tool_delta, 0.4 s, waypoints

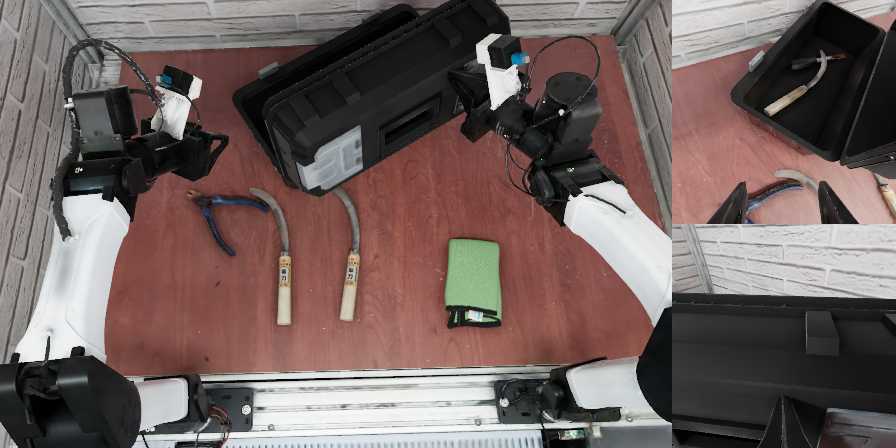R 169 631 455, -63 19 75, 77 2 64, 0. L -212 683 390, 43 65 63, 88 -16 -44, 50. Camera 915, -2 94 33, 100 2 0

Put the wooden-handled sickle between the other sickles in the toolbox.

L396616483518499486501
